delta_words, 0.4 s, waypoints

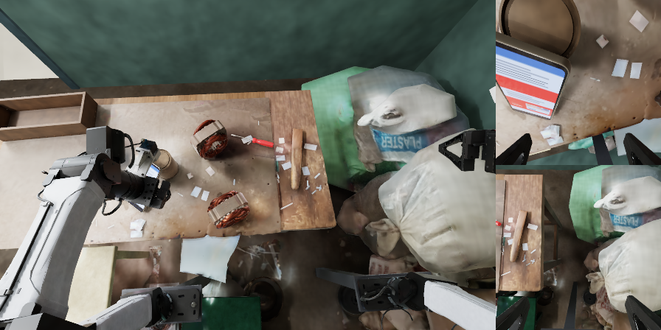R 416 406 189, -5 88 48, 100 2 7, 95. L -253 609 153, 8 99 12, 97 -4 -25, 91. Camera 727, 0 94 35, 100 0 0

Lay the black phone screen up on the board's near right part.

R right 0 L left 38 up 5 away 15 tipaway 10 cw 14 tipright 2 open 1
